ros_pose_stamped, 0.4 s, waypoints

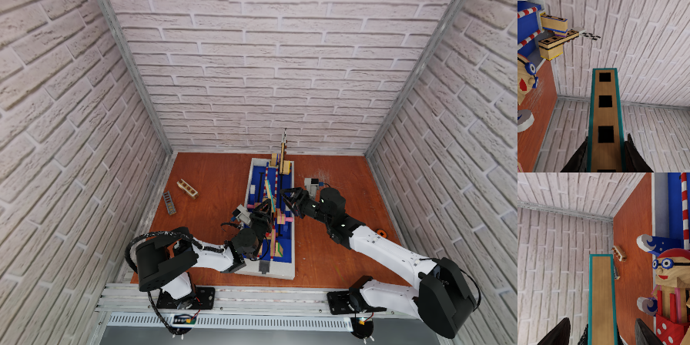R 300 -42 239, 59 77 -25, 0 -30 -95, 53. L 275 14 223, 93 -35 8, -1 20 98, 31. Camera -118 50 890, 63 1 -78, 2 -100 1
right_pose: {position: {x: 0.3000, y: -0.0416, z: 0.2390}, orientation: {x: -0.768, y: 0.183, z: -0.248, w: 0.562}}
right_gripper: {position: 0.0529}
left_pose: {position: {x: 0.2748, y: 0.0137, z: 0.2235}, orientation: {x: 0.520, y: 0.433, z: 0.361, w: 0.642}}
left_gripper: {position: 0.0311}

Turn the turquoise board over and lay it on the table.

right_pose: {position: {x: 0.3058, y: -0.0322, z: 0.2443}, orientation: {x: -0.759, y: 0.179, z: -0.256, w: 0.571}}
right_gripper: {position: 0.0535}
left_pose: {position: {x: 0.2697, y: 0.0112, z: 0.2300}, orientation: {x: 0.486, y: 0.445, z: 0.349, w: 0.666}}
left_gripper: {position: 0.0000}
